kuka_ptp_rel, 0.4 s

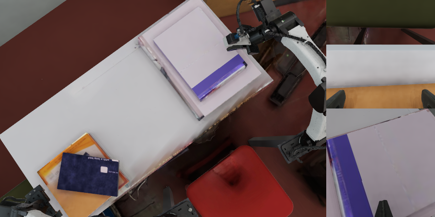R joints 0 121 107 -63 -43 -70, 451 -193 159, 16 68 -72, 97 -25 -1, 0. L joints 52 138 121 -73 3 -47, 292 672 38, 3 -4 -100, 99 16 2, 94. Camera 275 182 1283, 9 -5 -99, -49 -87 0

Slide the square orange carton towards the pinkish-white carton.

L: PTP_REL {A1 0.23, A2 0.05, A3 0.14, A4 -0.17, A5 0.17, A6 0.18}
L: GRIP(93.7)
